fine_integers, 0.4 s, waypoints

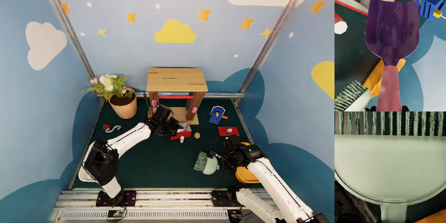R 126 -254 135, 7 10 -99, 88 -47 1, 22. L 319 -41 205, 21 -77 -60, 58 -40 71, 22. Camera -105 57 884, 64 -2 -77, 0 -100 2
12603,-25434,13471,-26430,-15866,-1709,2173,31878,-4068,20454,20698,8022,-1122,2222

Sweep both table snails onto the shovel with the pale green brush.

12589,-25406,13467,-26412,-15884,-1708,480,31769,-3994,20505,20795,7989,-1145,431
